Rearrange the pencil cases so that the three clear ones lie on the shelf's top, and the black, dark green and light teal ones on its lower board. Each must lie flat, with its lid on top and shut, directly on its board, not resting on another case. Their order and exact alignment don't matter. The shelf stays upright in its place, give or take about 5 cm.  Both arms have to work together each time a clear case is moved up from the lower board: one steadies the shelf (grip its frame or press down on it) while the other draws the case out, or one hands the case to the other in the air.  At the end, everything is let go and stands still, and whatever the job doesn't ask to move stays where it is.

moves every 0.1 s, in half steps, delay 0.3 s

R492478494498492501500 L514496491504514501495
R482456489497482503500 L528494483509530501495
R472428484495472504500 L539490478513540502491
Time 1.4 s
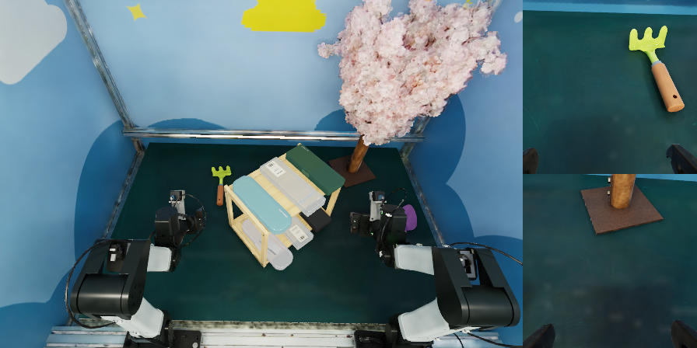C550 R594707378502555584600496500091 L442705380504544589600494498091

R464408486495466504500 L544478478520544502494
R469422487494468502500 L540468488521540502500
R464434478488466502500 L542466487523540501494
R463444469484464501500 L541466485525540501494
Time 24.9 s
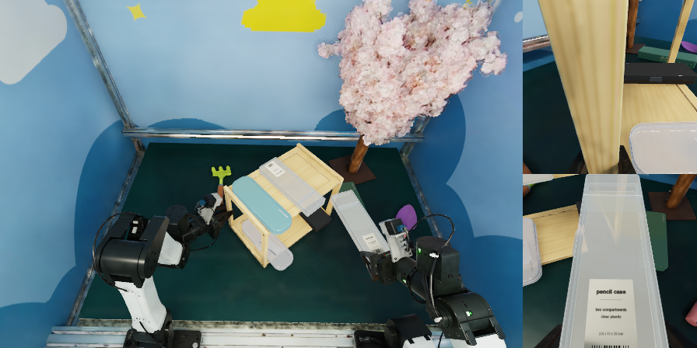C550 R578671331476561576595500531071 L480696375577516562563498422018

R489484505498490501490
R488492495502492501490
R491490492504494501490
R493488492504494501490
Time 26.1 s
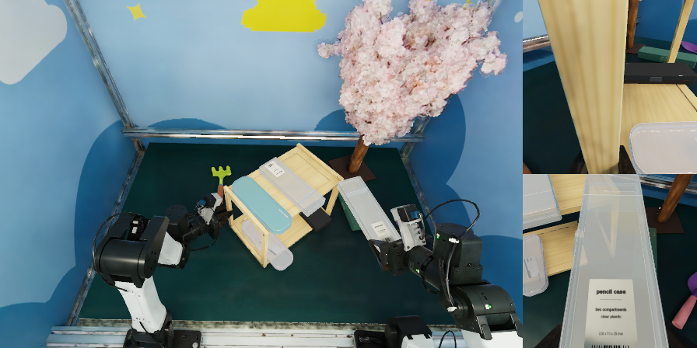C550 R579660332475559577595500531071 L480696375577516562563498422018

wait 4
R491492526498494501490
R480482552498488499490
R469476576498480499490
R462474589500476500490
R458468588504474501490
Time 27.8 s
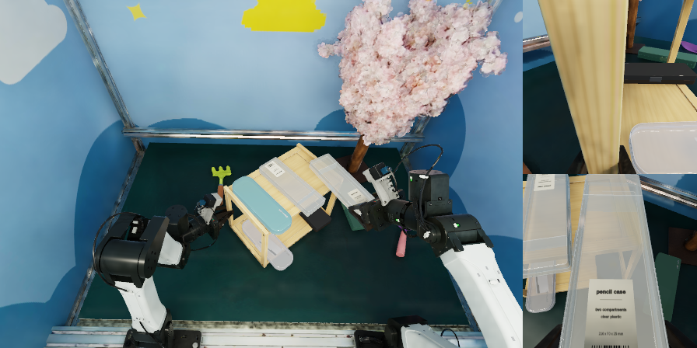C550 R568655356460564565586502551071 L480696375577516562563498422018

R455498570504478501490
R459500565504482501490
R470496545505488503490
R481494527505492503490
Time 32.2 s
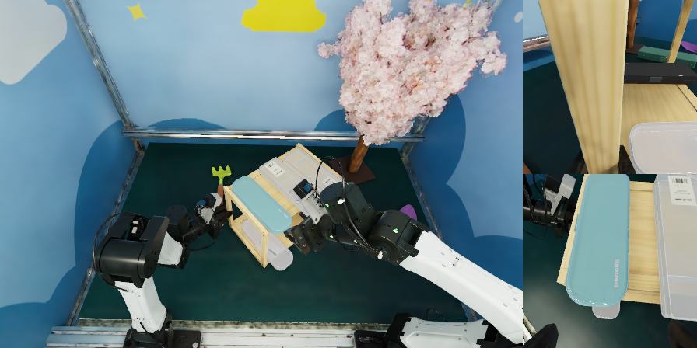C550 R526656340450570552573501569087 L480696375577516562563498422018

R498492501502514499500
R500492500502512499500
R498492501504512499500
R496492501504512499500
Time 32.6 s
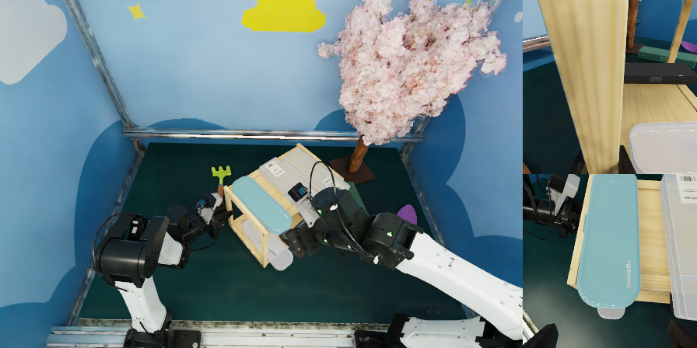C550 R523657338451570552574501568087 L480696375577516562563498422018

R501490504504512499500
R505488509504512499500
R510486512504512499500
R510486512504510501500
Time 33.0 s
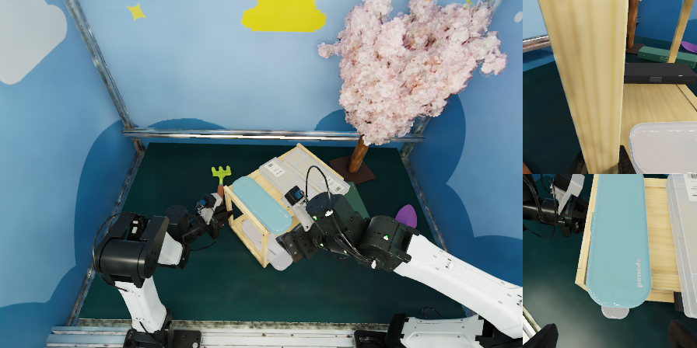C550 R521657336452570552574501567087 L480696375577516562563498422018

R509488510502510499500
R509488510502508499500
R509490508502508499500
R507494504
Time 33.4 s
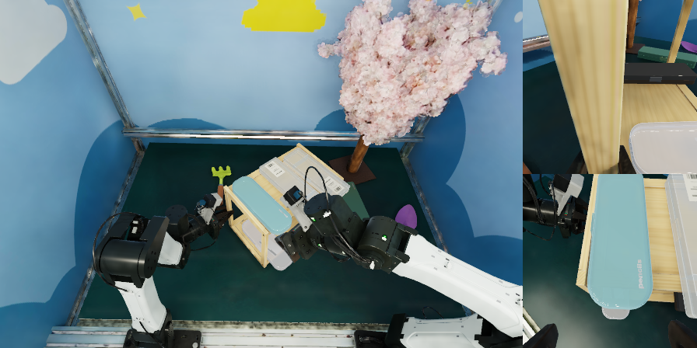C550 R521657337452570553575501566087 L480696375577516562563498422018

R507500502
hold
hold
hold
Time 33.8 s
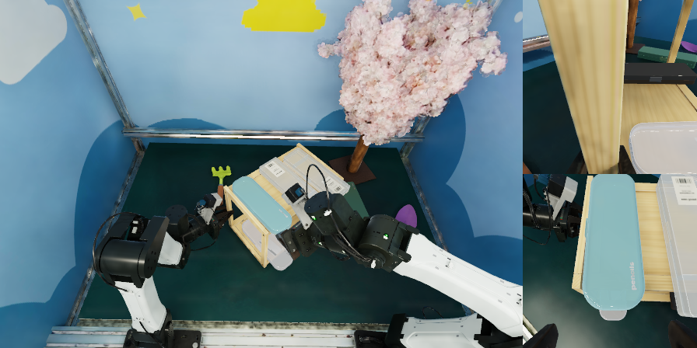C550 R522656338454570555577500564087 L480696375577516562563498422018

hold
R481504514
R465510530
R466510527
R468514531
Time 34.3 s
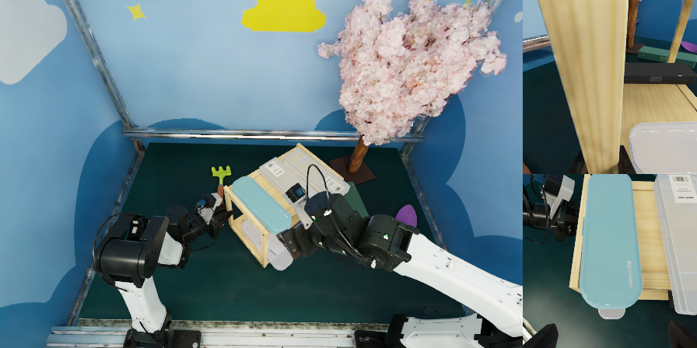C550 R522656338455570556578500563087 L480696375577516562563498422018

R471510530504496505500
R471508534504496507500
R477506526504496505500
R481508520504496505500
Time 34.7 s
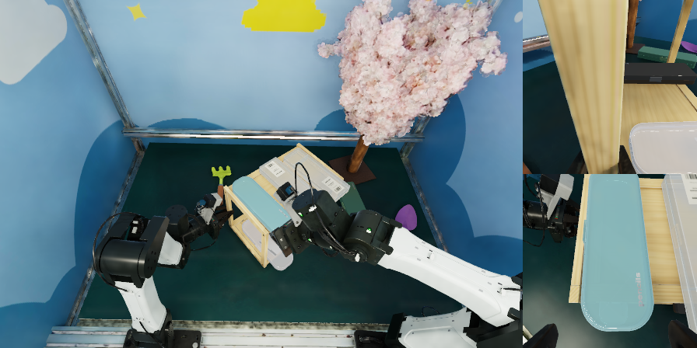C550 R518659341457572555578499563087 L480696375577516562563498422018

R484510515501496504500
R486514517501496504500
R488522516
R490524516
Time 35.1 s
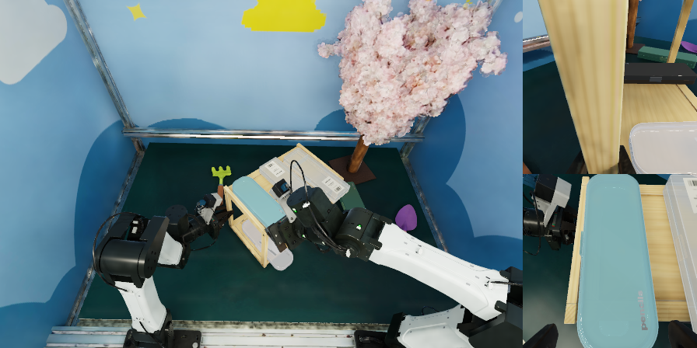C550 R515660344456570556578499563087 L480696375577516562563498422018

R490528516
R491532513
R493528511499494498500
R495524506499494498500
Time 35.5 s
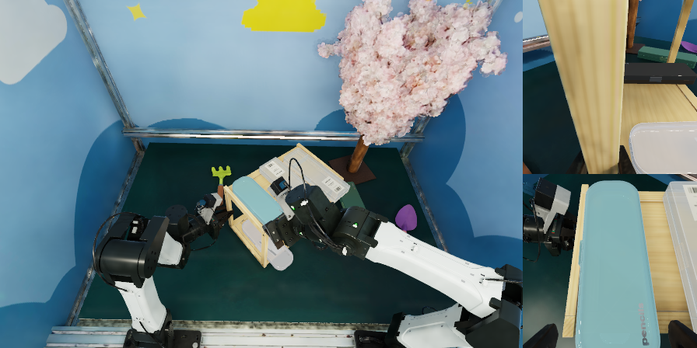C550 R514661346455569556578500562087 L480696375577516562563498422018

R497518503
R499520502
R499520502
R499520502
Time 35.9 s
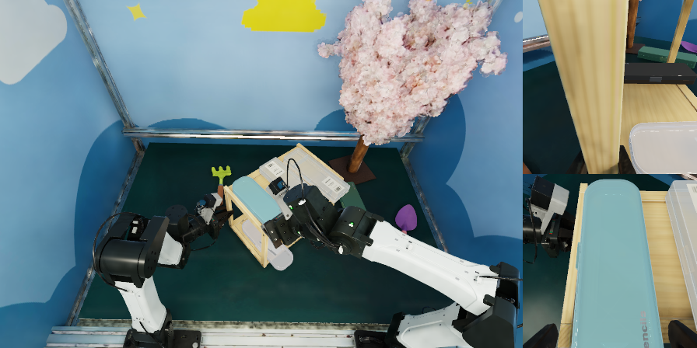C550 R513662347455569556578500562087 L480696375577516562563498422018

R499516502
R498508501
hold
hold
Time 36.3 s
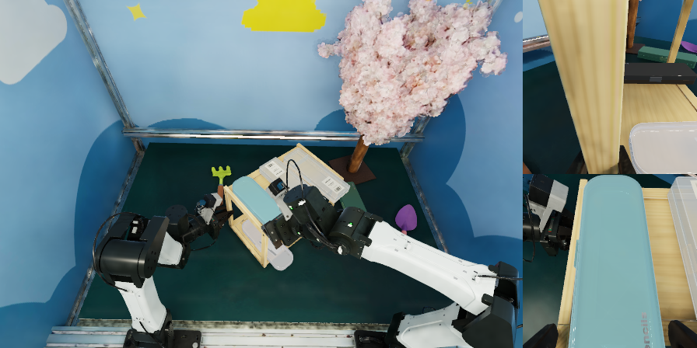C550 R513664348455570556577500563087 L480696375577516562563498422018

hold
hold
hold
R505502503500500500495
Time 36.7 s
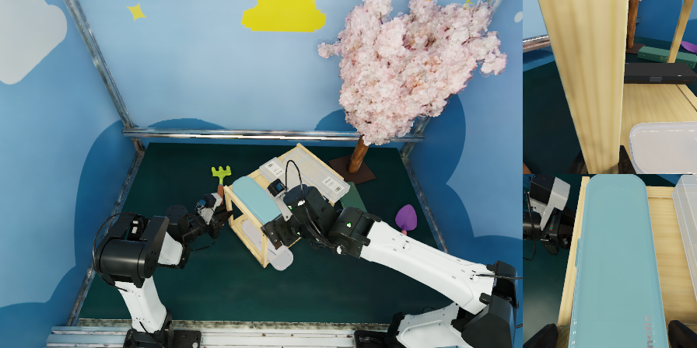C550 R513664348454570555577500564087 L480696375577516562563498422018

R506502505500500500495
R505500503500500500471
R502496499501500502473
R502496499500500500486
R499496498500500500486
R501496498500500500486
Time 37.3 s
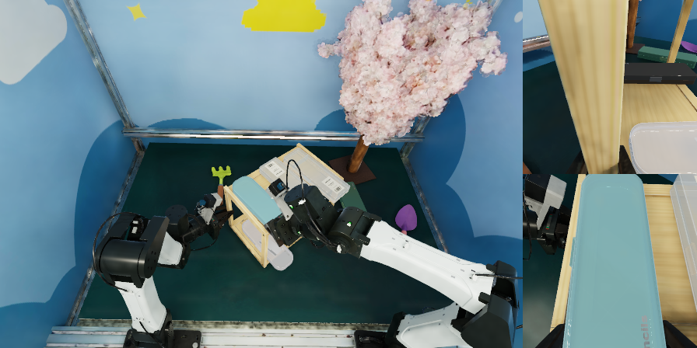C550 R513665348454570555577500564070 L480696375577516562563498422018

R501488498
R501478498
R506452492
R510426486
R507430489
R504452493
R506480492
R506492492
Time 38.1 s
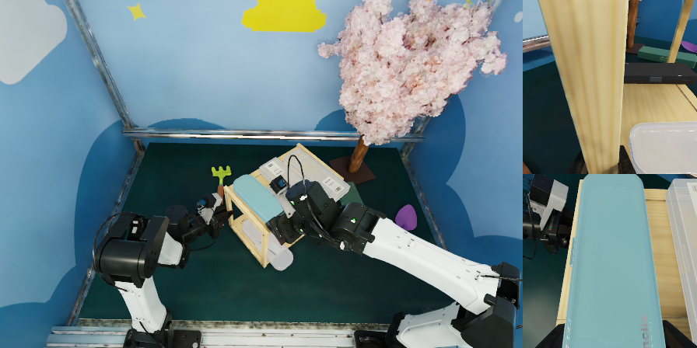C550 R514660348455570555577500564070 L480696375577516562563498422018

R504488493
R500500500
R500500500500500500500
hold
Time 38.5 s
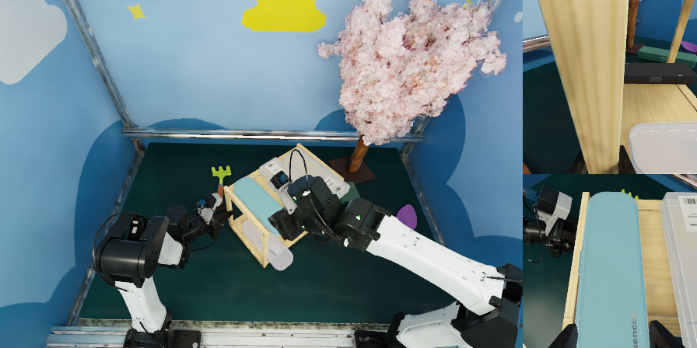C550 R515657347455570555577500564056 L480696375577516562563499422018

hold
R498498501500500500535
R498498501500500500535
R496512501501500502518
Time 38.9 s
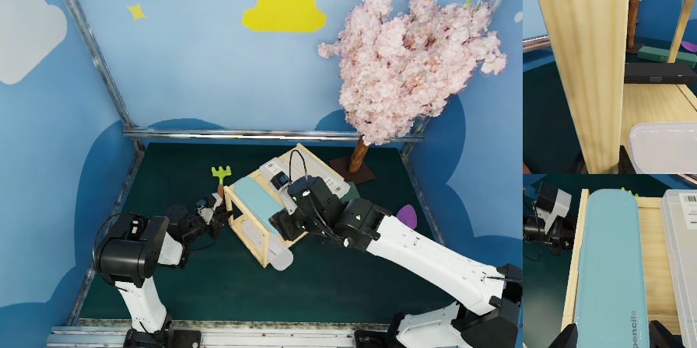C550 R515658347455571554577500564056 L480696375577516562563499422018

R495524504
R494534506
R494538506
R494524506
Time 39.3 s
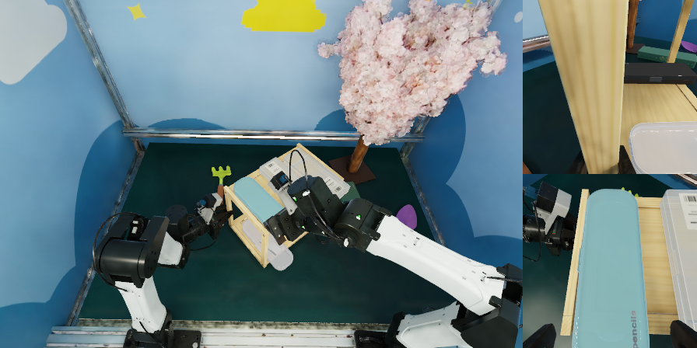C550 R515658347455571554577500564090 L480696375577516562563499422018

R496514507503500503494
R500510508503500503494
R505510511501500504487
R512508513501500502490
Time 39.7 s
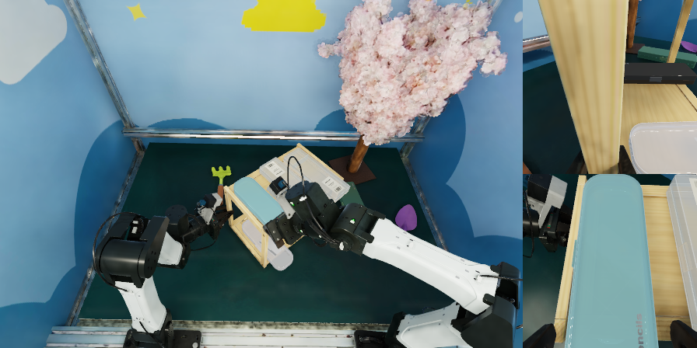C550 R514663348455571554577499564089 L480696375577516562563499422018

R512502513501500504495
R509502508
R506502505
R502508501
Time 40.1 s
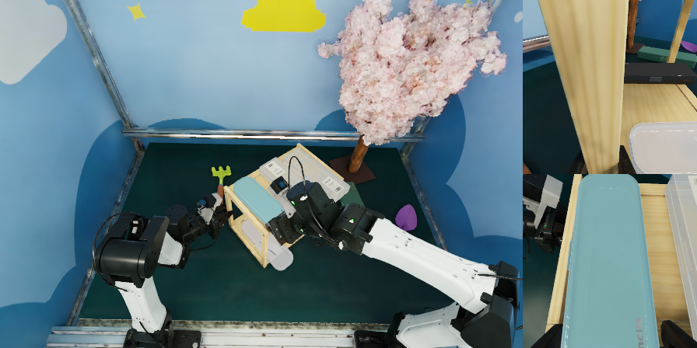C550 R515664349455571554577500564075 L480696375577516562563499422018

R502512501
R505510503
R503504503
R503498503
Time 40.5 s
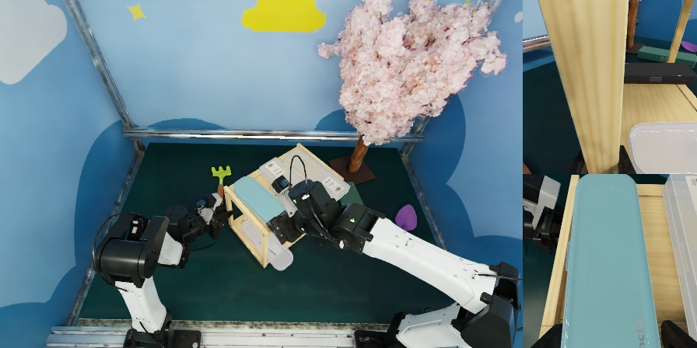C550 R515665350454571554577500564075 L480696375577516562563499422018

R503498503
R502498501
R504500501
hold
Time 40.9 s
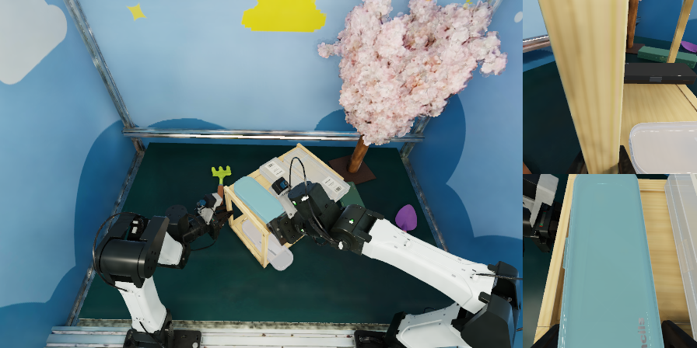C550 R515666350455571554577500564075 L480696375577516562563499422018

hold
hold
hold
hold
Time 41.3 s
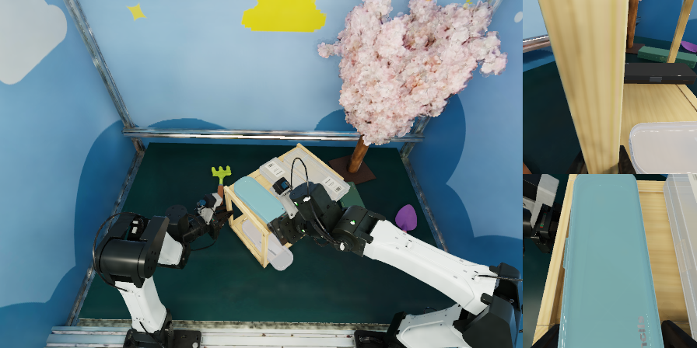C550 R516666350454570554577501564075 L480696375577516562563499422018

R500500500499500498480
R500500500499500498480
R500500500499500498486
R500500500499500498486
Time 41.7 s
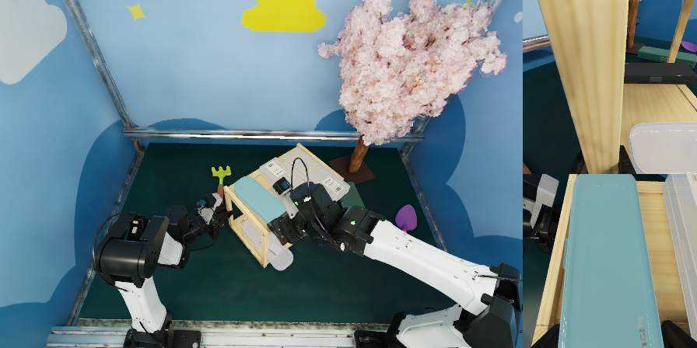C550 R516666350454570555577501564073 L480696375577516562563499422018

R500500500499500498486
R500490500
R500482500
R505456494
R507432489
R504440493
R503462495
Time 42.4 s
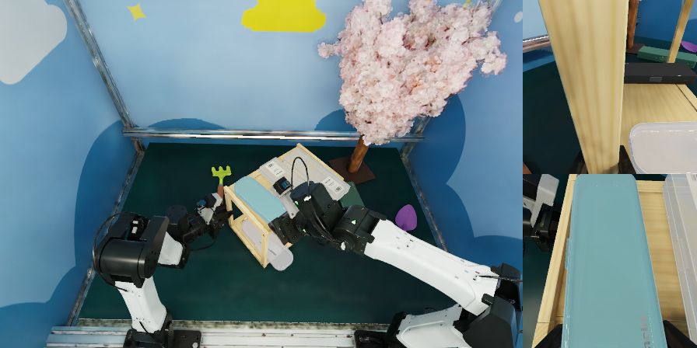C550 R516665349454571554577500564070 L480696375577516562563499422018

R503490495
R503494497
R498490499
R496486501
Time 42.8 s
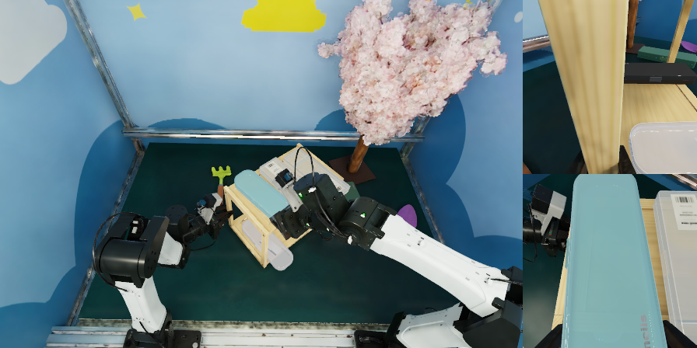C550 R517658349454571554577500564070 L480696375577516562563499422018

R496486501
R497486503
R497490503
R499494502
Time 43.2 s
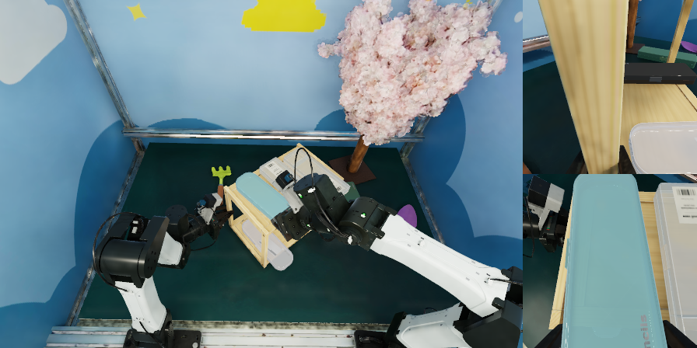C550 R518658348455572553577500564070 L480696375577516562563499422018

R499496502
hold
hold
R519498481
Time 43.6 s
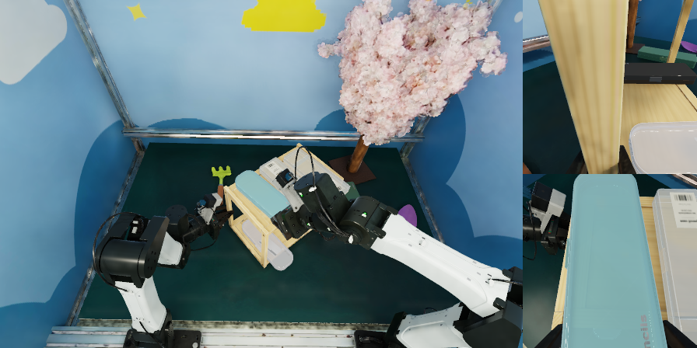C550 R518657348455571554577500564070 L480696375577516562563498422018

R538496461501496502490
R557498441501492502490
R566508429498490499490
R565520426494488495490
R542532447493490492490
R544538445491488490490
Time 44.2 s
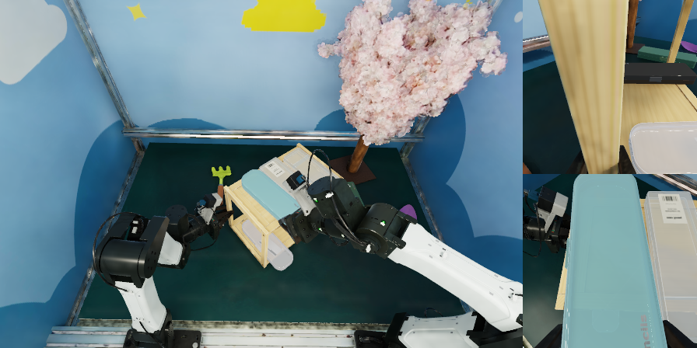C550 R523653344452567557577501564070 L480696375577516562563498422018

R546540440491488492490
R559540427491486492490
R545532442494488494490
R542534445494486494490
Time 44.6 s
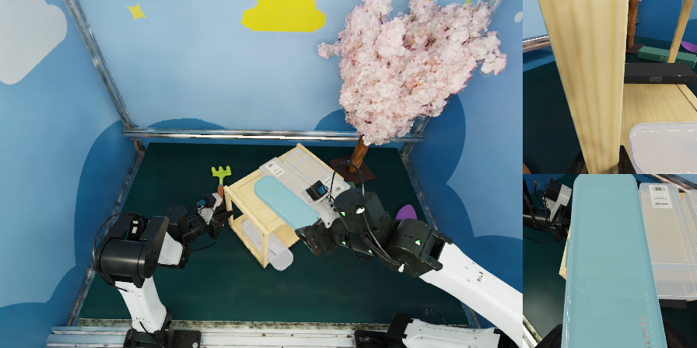C550 R532652336450566557575500566070 L480696375577516562563498422018

R543546443493486492490
R557554432491486492490
R544544447491488492490
R541548450492488494490
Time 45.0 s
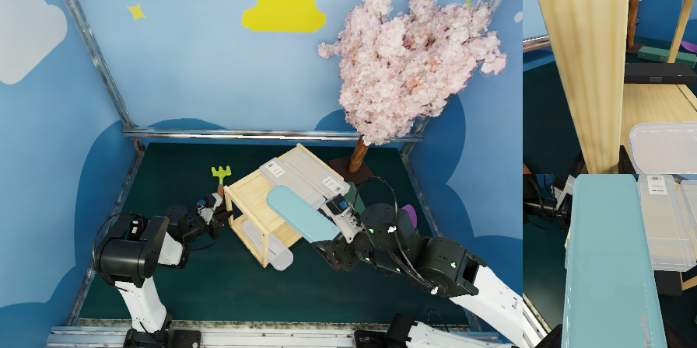C550 R540651328447564556573500568070 L480696375577516562563498422018

R542560447491488492490
R548574445491488490490
R544588453488490487490
R535598464485490486490
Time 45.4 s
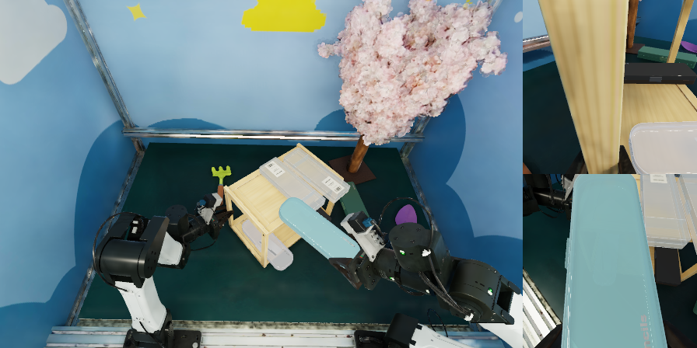C550 R549653320444561556570500571070 L480696375577516562563498422018

R518596478483492484490
R506598494483494486490
R496594507486498490490
R493592517487500491490
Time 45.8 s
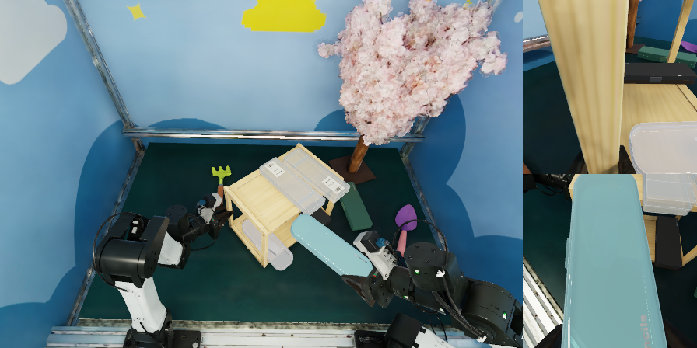C550 R556662314445564554569499572070 L480696375577516562563498422018

R481582533493502496490
R474570550497504503490
R467572562499506504490
R464568567501506504490
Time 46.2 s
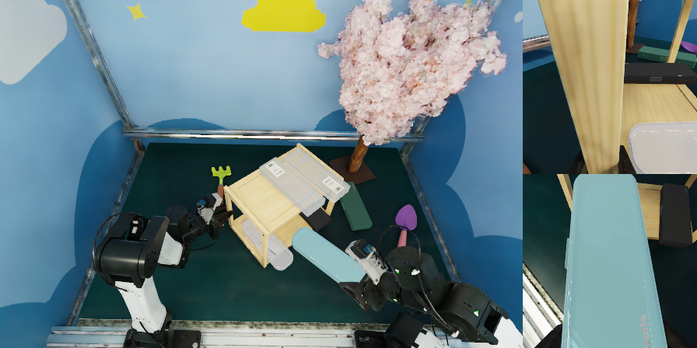C550 R558676316451571551571499570070 L480696375577516562563498422018

R461560571504506507490
R462554574505506509490
R473536554507504508490
R473534554507504508490
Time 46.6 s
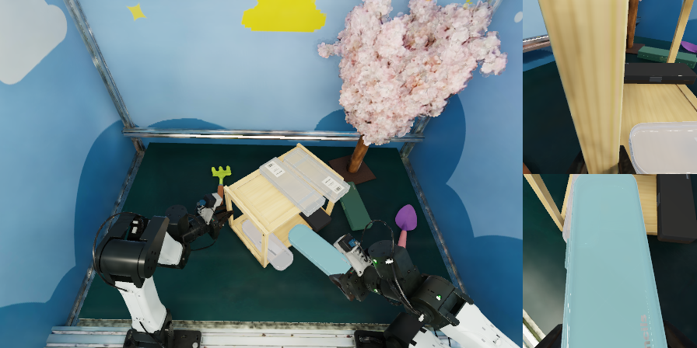C550 R555688324456573552575499566070 L480696375577516562563498422018

R472540559507504508490
R473552569504508507490
R480546550502506506490
R482542550504504507490
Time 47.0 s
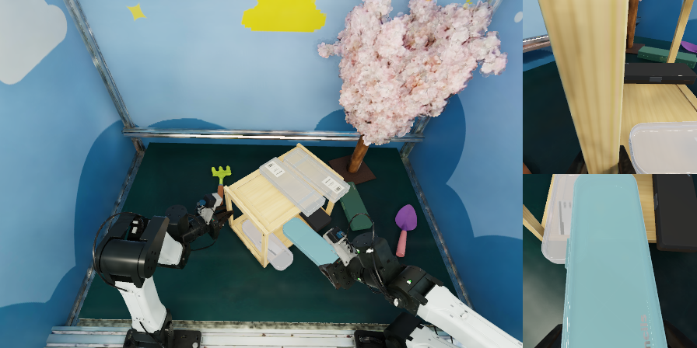C550 R552694334457572555578499563070 L480696375577516562563498422018

R480536556507506508490
R484534549506506506490
R489526524502502506490
R494506508504500507490
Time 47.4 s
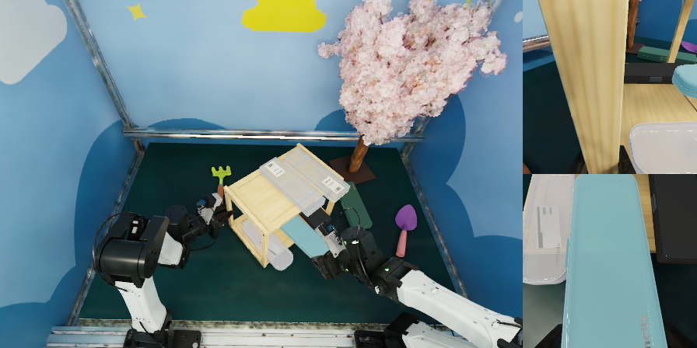C550 R549702342459572556580499560070 L480696375577516562563498422018

R499506502502500506490
R503512495
R504516493
R503518491
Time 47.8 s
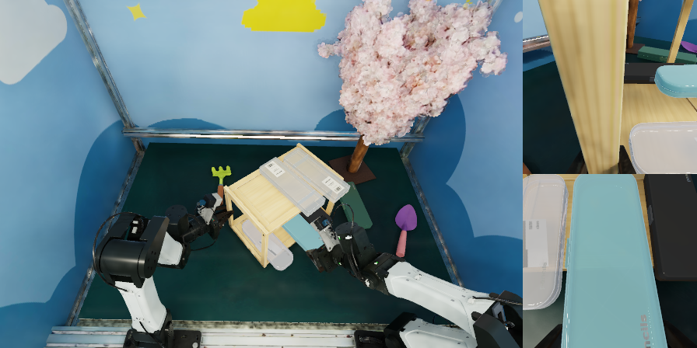C550 R546704348459570558581499559070 L480696375577516562563498422018

R487530512
R469540535
R460540548
R452520561504498505490
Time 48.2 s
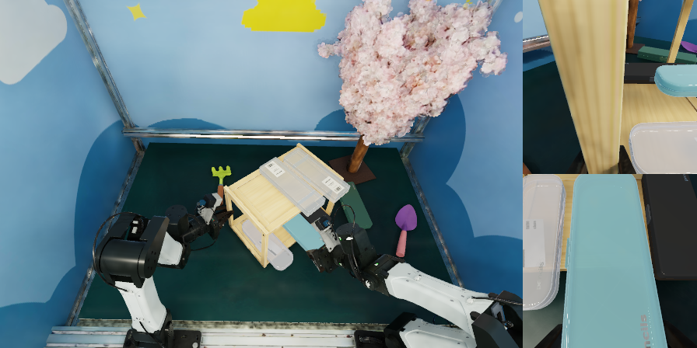C550 R547705348459570559581499558070 L480696375577516562563498422018

R442496576511500509490
R449500566508500506490
R459506550507500504490
R470508532
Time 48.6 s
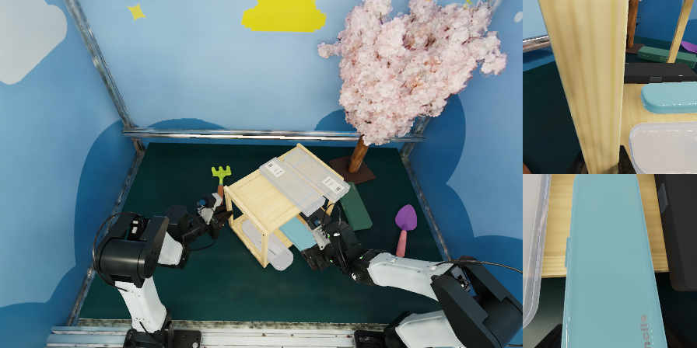C550 R543714353461573556582500558070 L480696375577516562563498422018

R477512522
R485510511499498498514
R490510503497498497510
R493512498496498495507
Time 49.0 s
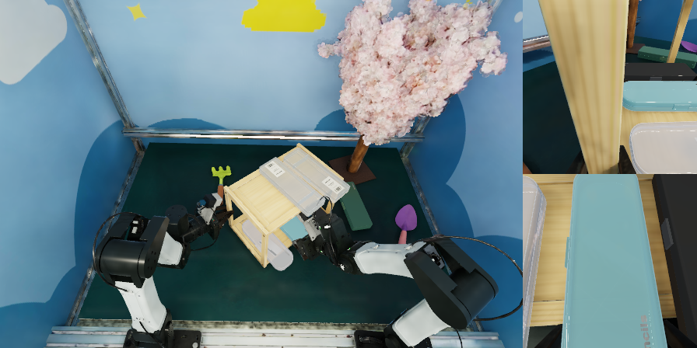C550 R538715361458569559582501557070 L480696375577516562563499422018

R493508498
R493508498
R493506498
R495506497
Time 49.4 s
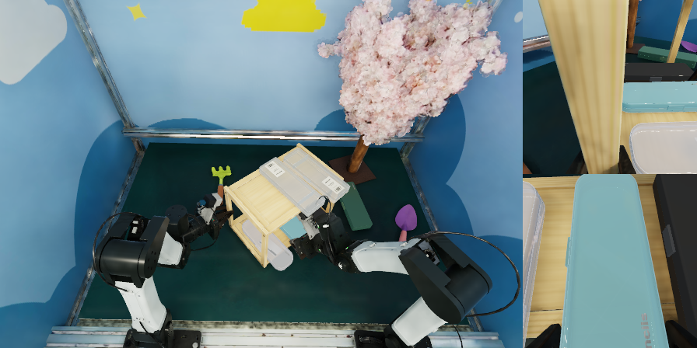C550 R537716363458569559582501557080 L480696375577516562563499422018

R513494479
R528482462
R543464443
R552456430
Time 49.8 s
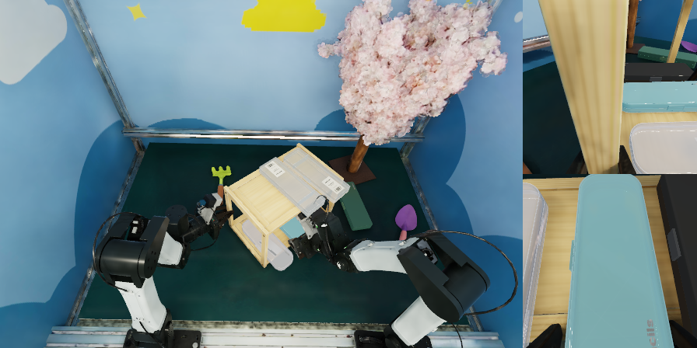C550 R536716363458569558581501558080 L480696375577516562563499422018

R542468426498500499500
R531488425495500497500
R501508422495498497506
R475516420498496499506
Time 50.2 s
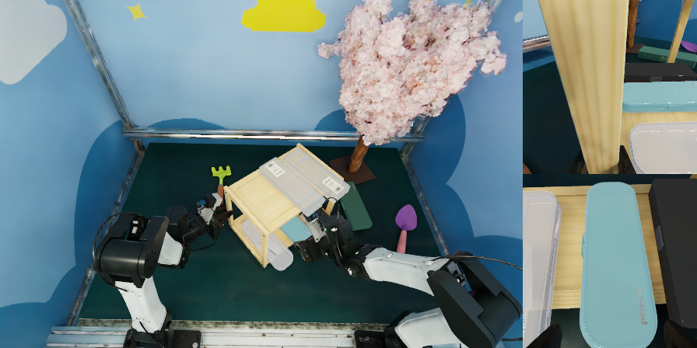C550 R540707356457567560581501558080 L480696375577516562563499422018

R466518425500498500500
R486514454
R493506471503508503505
R492502480506508505505
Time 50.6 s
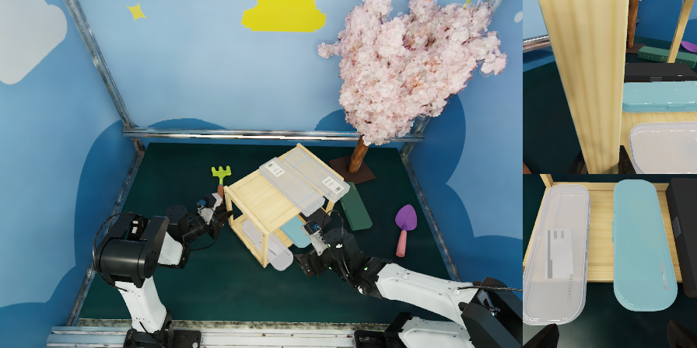C550 R537706344453567558578500563085 L480696375577516562563499422018

R484502474506504506500
R485502477506504506500
R491500484504506507500
R495502489504506505500
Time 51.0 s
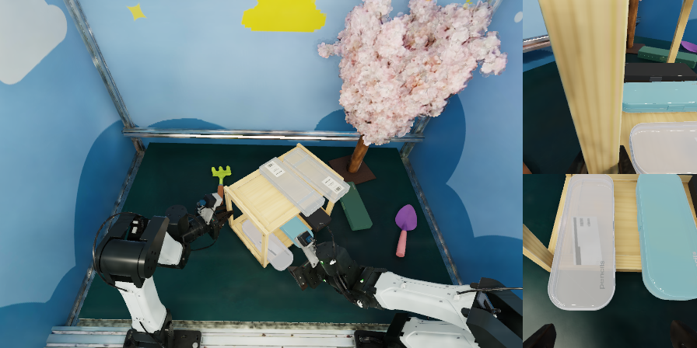C550 R533707338453567557577499564090 L480696375577516562563499422018

R497504490503506503500
R499508490
R498508488502504501500
R498508488
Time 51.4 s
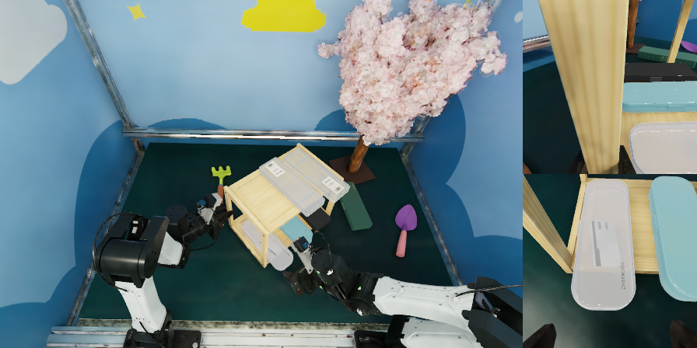C550 R529707334451564558576500565090 L480696375577516562563499422018

R502508493
R508508498
R511506501
R511506501
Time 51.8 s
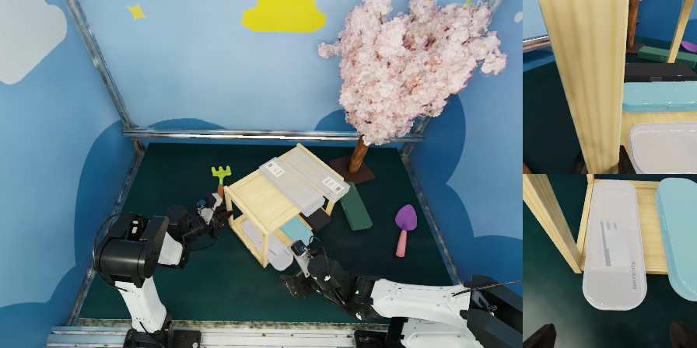C550 R527707332450564559576500565090 L480696375577516562563499422018

R510506499
R510506499
R508504500
hold
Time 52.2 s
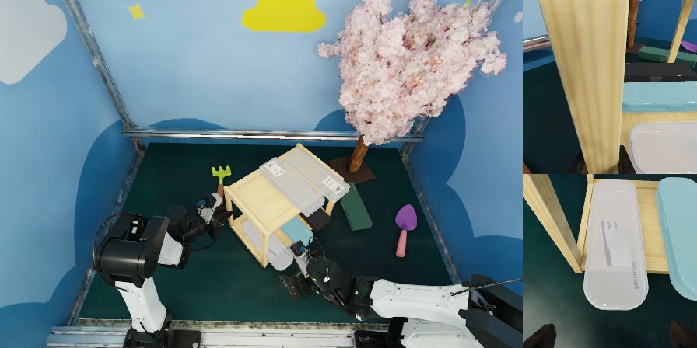C550 R527707332450564559576500564090 L480696375577516562563499422018

hold
hold
hold
hold
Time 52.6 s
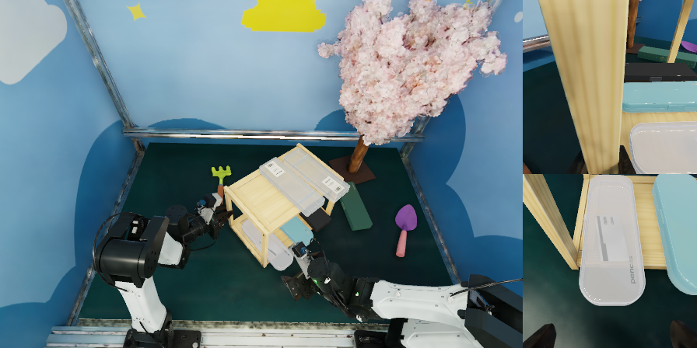C550 R528708332452564560577499563090 L480696375577516562563499422018

hold
hold
hold
R485512511
